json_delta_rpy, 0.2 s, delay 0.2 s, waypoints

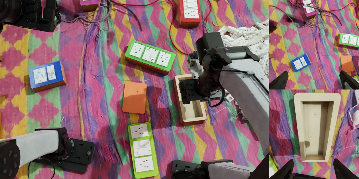R 233 -161 90, -3 0 -100, 32 -95 -1, 73. L 278 276 323, 50 1 -87, 0 -100 -1, 95. Camera 12 -6 704, 32 6 -94, 19 -98 0

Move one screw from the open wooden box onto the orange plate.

{"right": {"position": {"x": 6.1, "y": -0.9, "z": 0.7}, "rotation": {"roll": -0.4, "pitch": -1.5, "yaw": -0.9}}}
